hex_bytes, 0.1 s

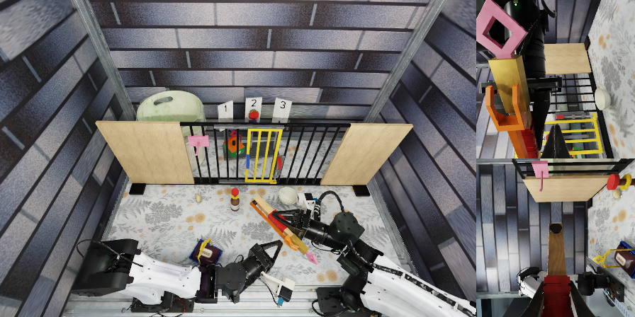R 120 634 304, -92 3 39, 2 100 -2, 23. L 124 671 235, 78 3 63, -4 100 -1, 0. Camera 886, 1 77 64, 100 -1 0

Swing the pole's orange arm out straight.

8008008007FC803806FFF800800800800800800FFF
